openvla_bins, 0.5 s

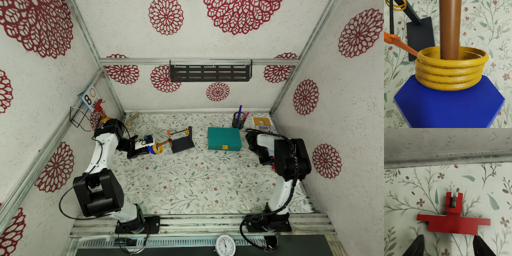R 462 184 926, 73 47 50, -7 78 -63, 51. L -230 114 802, 56 32 77, 18 86 -49, 19. Camera 885, 0 -64 -77

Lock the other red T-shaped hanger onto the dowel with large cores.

129 129 128 129 128 129 139 128 128 128 128 128 128 0
